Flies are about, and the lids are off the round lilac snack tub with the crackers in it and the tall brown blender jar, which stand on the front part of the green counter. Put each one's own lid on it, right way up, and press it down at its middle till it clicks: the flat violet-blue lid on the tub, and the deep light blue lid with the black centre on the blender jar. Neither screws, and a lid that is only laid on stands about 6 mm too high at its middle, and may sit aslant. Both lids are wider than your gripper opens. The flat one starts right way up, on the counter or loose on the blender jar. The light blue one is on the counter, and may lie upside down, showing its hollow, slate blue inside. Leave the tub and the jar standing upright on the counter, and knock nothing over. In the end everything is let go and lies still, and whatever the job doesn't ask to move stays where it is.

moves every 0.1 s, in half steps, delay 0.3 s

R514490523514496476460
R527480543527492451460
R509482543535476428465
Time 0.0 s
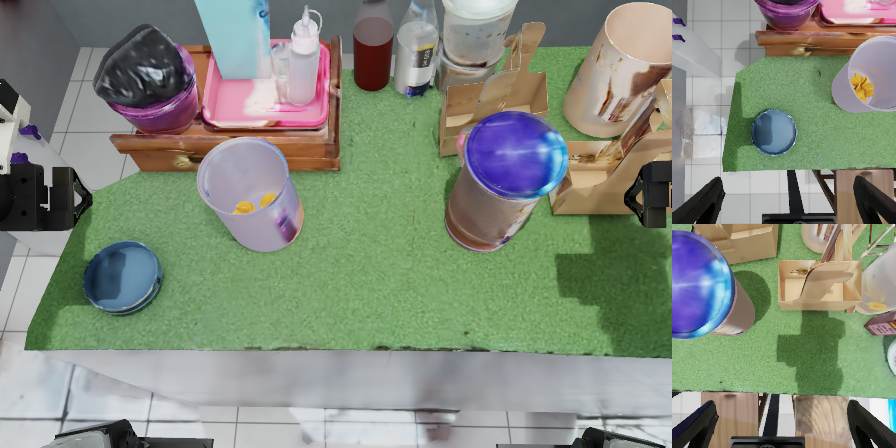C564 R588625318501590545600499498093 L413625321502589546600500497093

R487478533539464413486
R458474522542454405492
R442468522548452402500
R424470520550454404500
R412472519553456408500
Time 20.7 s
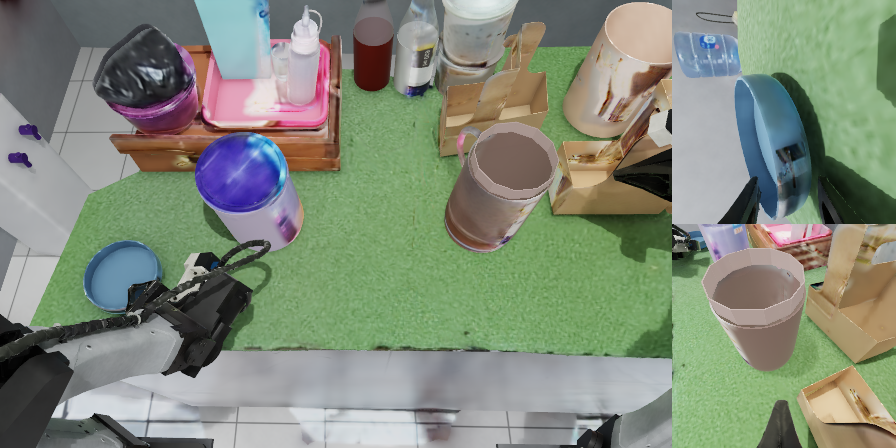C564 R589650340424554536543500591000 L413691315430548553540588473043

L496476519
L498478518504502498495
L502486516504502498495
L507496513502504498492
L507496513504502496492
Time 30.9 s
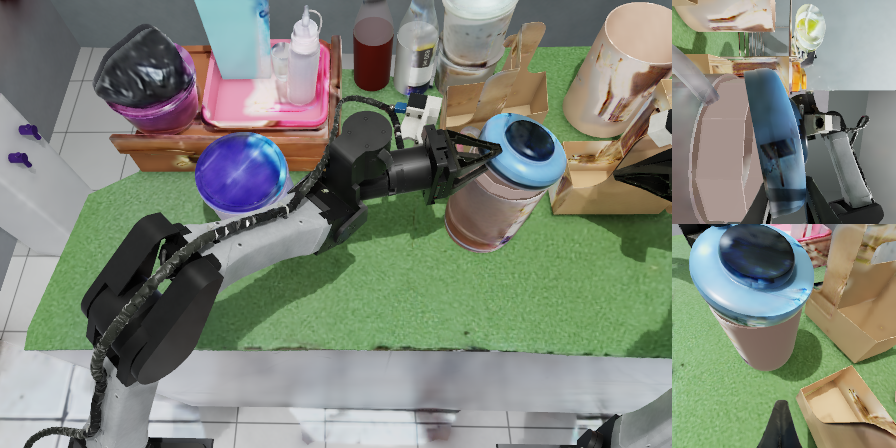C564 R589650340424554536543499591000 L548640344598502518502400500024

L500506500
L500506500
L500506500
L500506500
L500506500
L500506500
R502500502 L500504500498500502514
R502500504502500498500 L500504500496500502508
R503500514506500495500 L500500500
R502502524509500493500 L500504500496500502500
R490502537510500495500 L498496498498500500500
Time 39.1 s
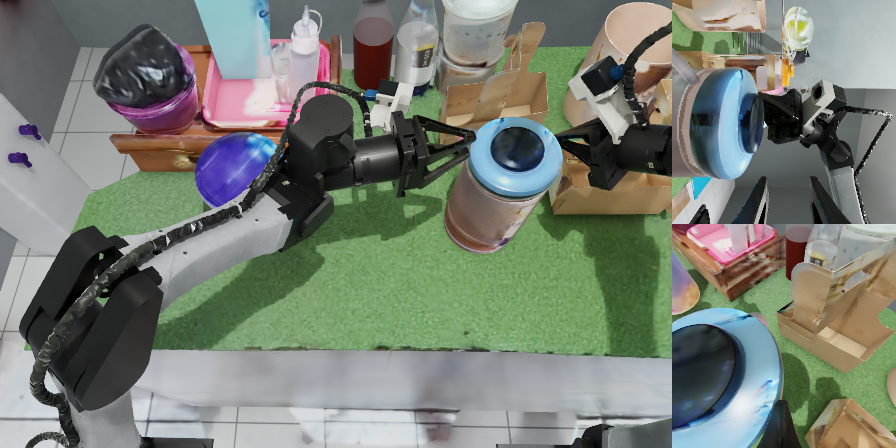C564 R570645352446561557573501568000 L538631341598502518502400501031

R520490484475520489500
R517438490478530480500
R516404496479538474500
R486420485471548473500
R465452473463558476500
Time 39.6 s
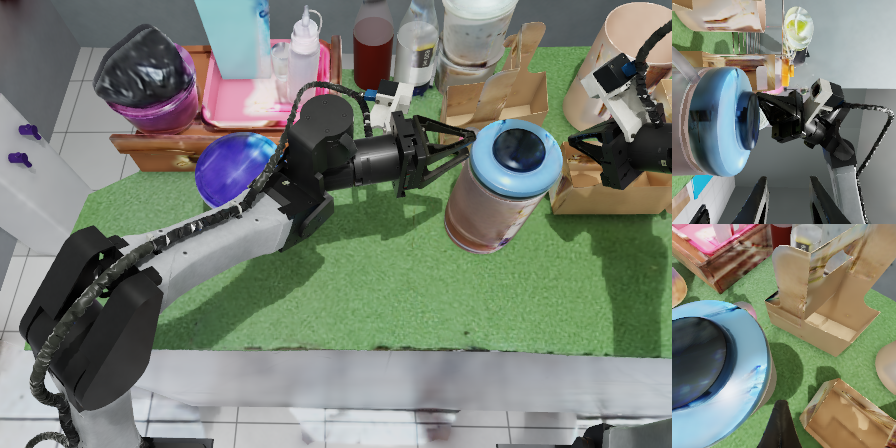C564 R575643352454567558579501562000 L538631341598502518502400501031

R444516462452564485500
R438544460449568489500
R447552473455562495500
R457548490464556498500
R484542502474542497500
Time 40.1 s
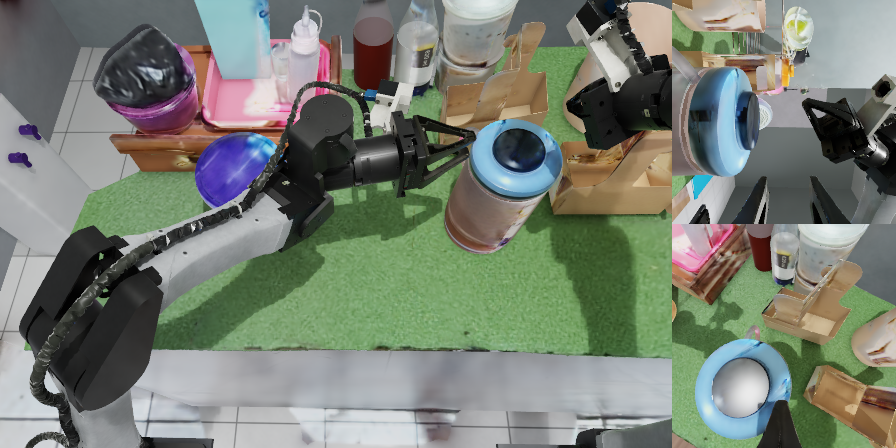C564 R565625349476578558590496543000 L538631341598502518502400501031

R503536506481530496500
R513526507489520495500
R511520509493512495500
R507518511495508494500
R507518513497506494500
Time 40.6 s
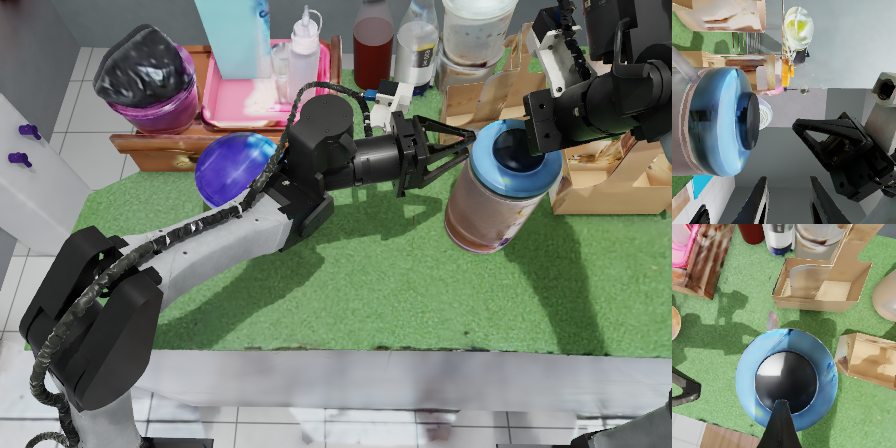C564 R556629346487587547597502523000 L538631341598502518502400501031

R505518512497504494500
R501514508
R499508506
R496504504
R498502502
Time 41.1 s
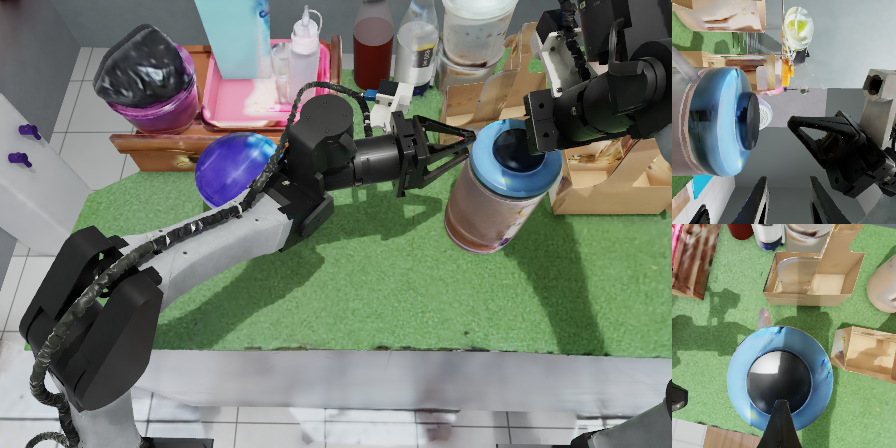C564 R557631346491588546598501518000 L538631341598502518502400501031

hold
hold
hold
hold
R498504498
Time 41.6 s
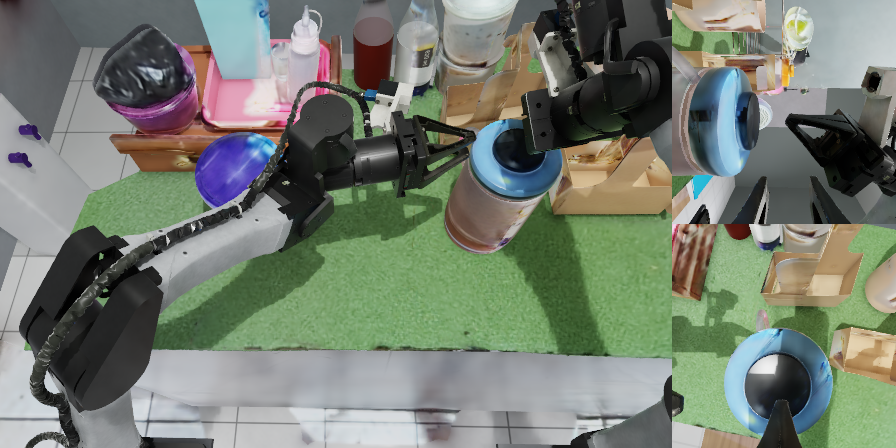C564 R557631347491588546598500518000 L538631341598502518502400501031

hold
hold
hold
hold
R500516496490500499500
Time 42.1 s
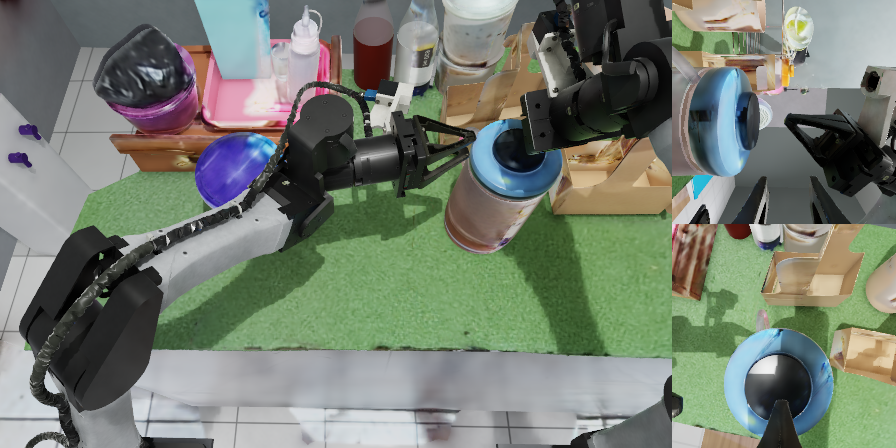C564 R557632347491588546598500518000 L538631341598502518502400501031

R497530492481500496500
R496538498477500496500
R492536505481500496500
R498526500488500497500
R501520490490502499500
R504512483490502499500
R506516479486502497500
R512566442455502493500
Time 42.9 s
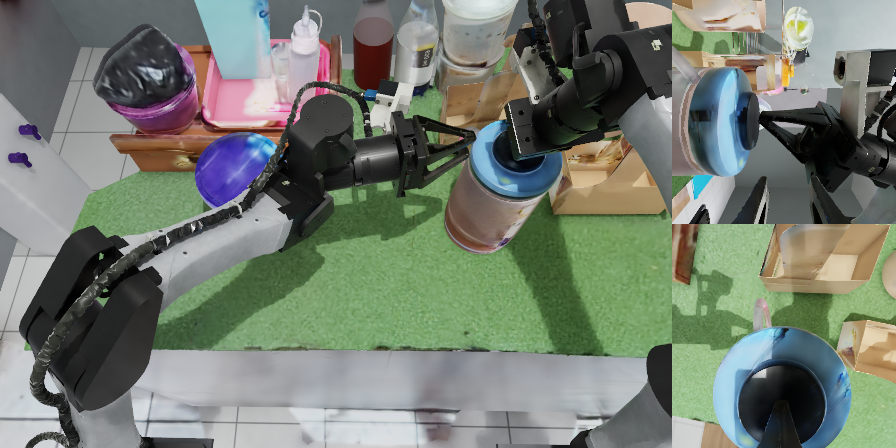C564 R556640348493593536598500519000 L538631341598502518502400501031

R519616408426502486500
R517610414430502487500
R517606416432502487500
R518596418436502489500
R518596420438502488500
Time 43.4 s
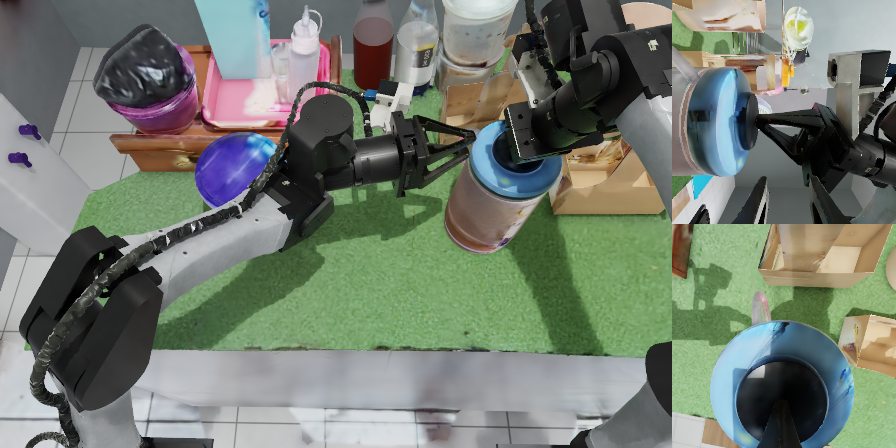C564 R556642347494594533598500519000 L538631341598502518502400501031

R518596420438502488500
R518596420438502488500
R518594420438502488500
R518594420438502488500
R516594420438502488500
R516594420438502488500
R518594420438502488500
R518594420438502488500
R518596420438502488500
R500500500500500500500
hold
R500506498
R501508494
R501508494 L489494491498502502500
R501508494 L478488484496504502500
R500506500498500500500 L455468475496504502500
R498504504500500500500 L436446468
R500486504508500501500 L426430465502504500540
R500470504514500503500 L424426464502504500540
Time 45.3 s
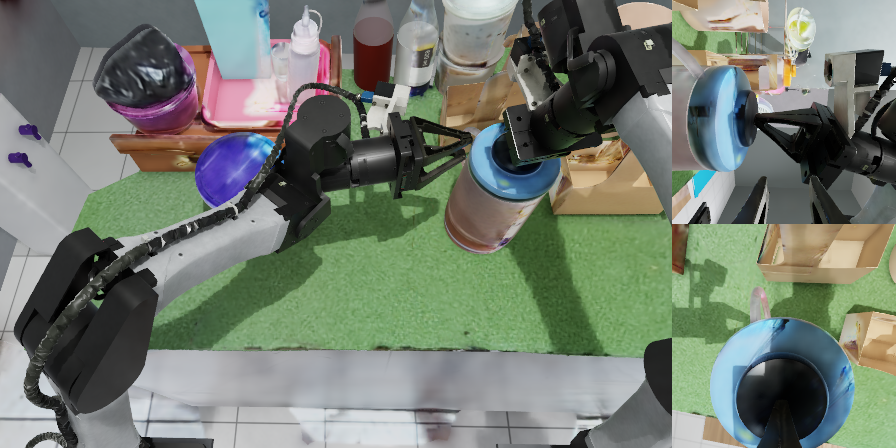C564 R556642346494595532598500519000 L536631341598504518503400502031

R504456496519502504500 L441446470502504500540
R505440487523502506500 L455468475500504502523
R508426465525502505540 L480496484496504504514
R513418448527502505540 L493512491494504505500
R515420434525502505540 L501516494496504504500
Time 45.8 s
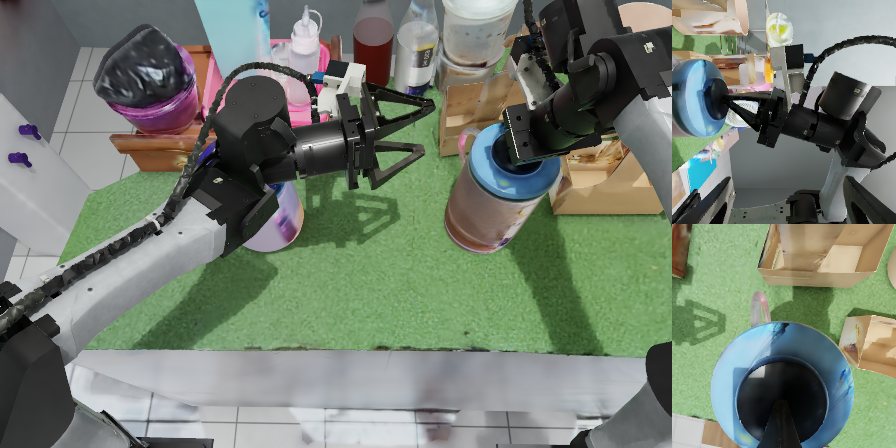C564 R556641347493594534598500519000 L521615336598500519500400499084

R517426428523502506540 L501512494
R514440438519502504540 L501510494
R513454448514502503528 L501508494
R507472469508502501512 L502506496
R506484481 L502504496
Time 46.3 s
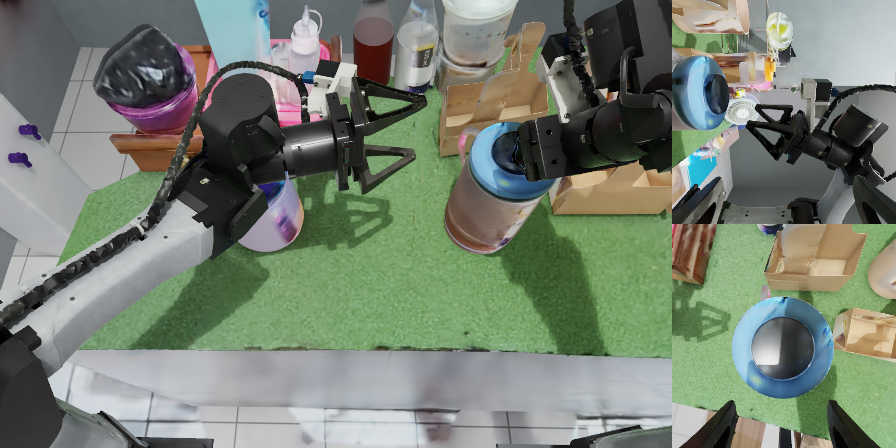C564 R558630336491588546598500519073 L519615335598501519501400500092

R503490490
R505490491
R503490492
R505488491
R503488494
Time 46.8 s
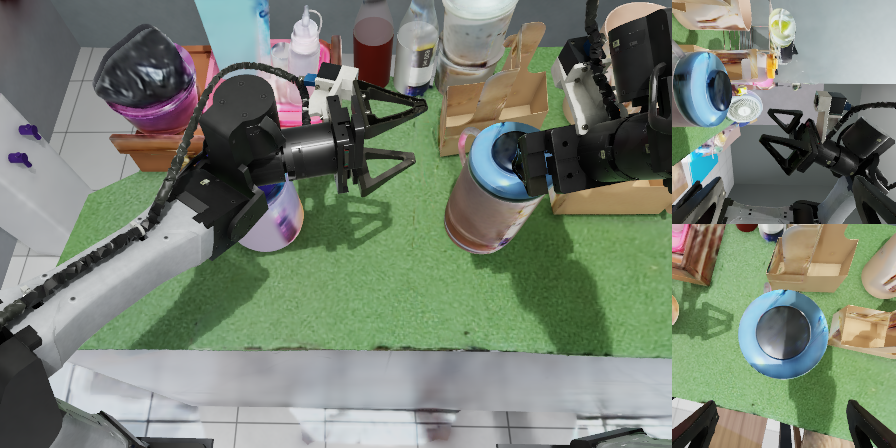C564 R559626332490587549598500519092 L519616335598502518502400501092

R503488494
R502490496
R502492500
R500496502
R500496502
R500496502
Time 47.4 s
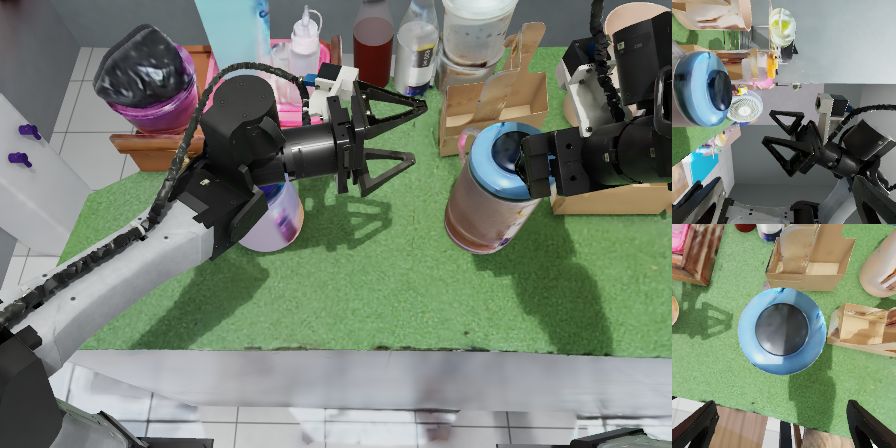C564 R559625331491586550598500518092 L519616335598502518502400501092

R500496502
R500496502
R500496502
hold
hold
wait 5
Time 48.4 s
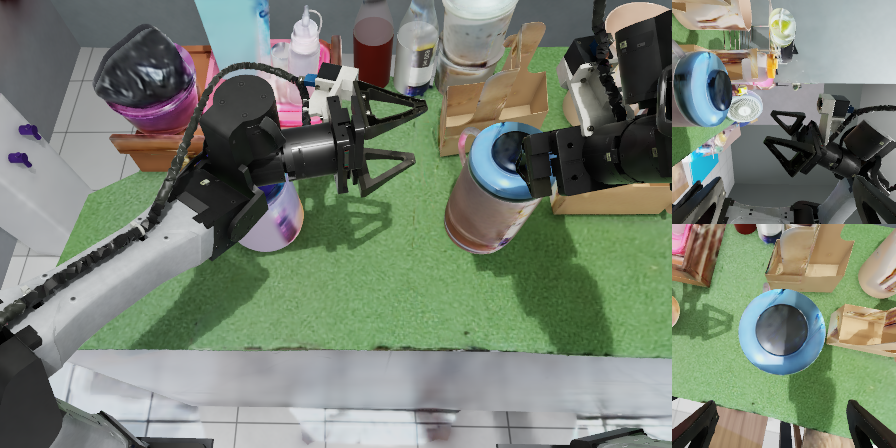C564 R559625331491586550598500518092 L519616335598502518502400501092

hold
hold
hold
hold
hold
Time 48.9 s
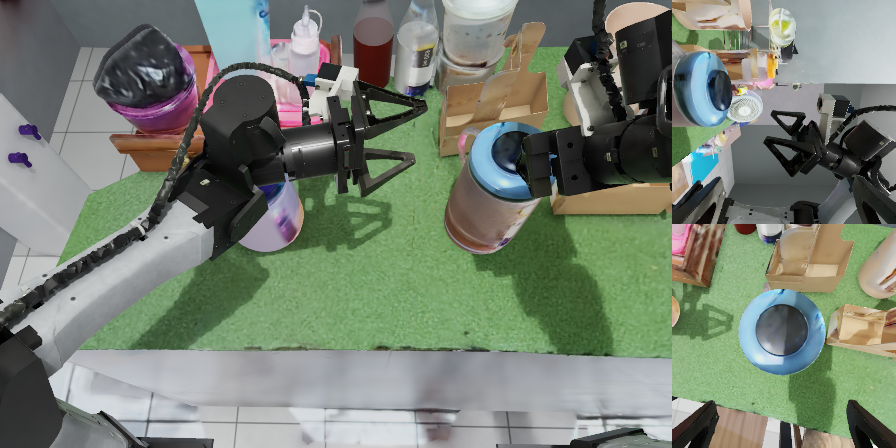C564 R559625331491586550598500518092 L519616335598502518502400501092

hold
hold
hold
hold
hold
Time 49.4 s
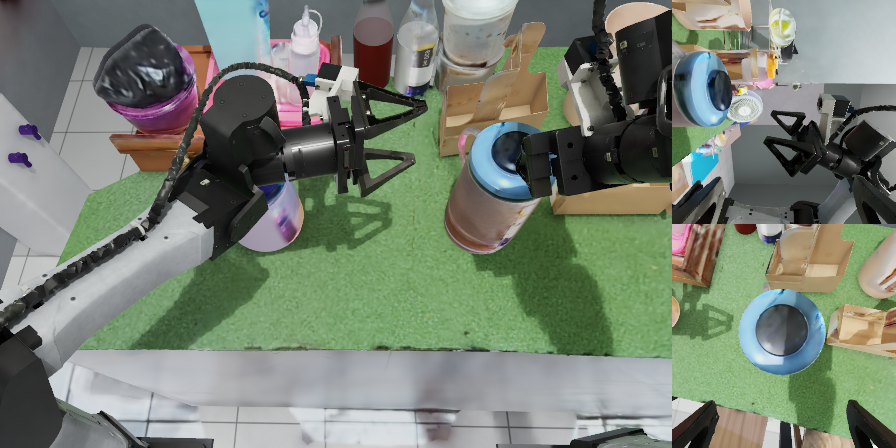C564 R559625331491586550598500518092 L519616335598502518502400501092

done
